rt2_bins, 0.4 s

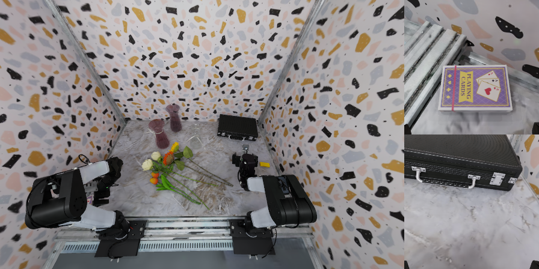R 372 -337 94, 88 -26 -39, -20 -96 19, 98. L 133 482 66, -38 71 -59, 88 47 -1, 98. Camera -54 -52 793, 64 -3 -76, -1 -100 2

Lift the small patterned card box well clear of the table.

0 128 128 128 128 128 128 1 121 141 110 129 127 128 0
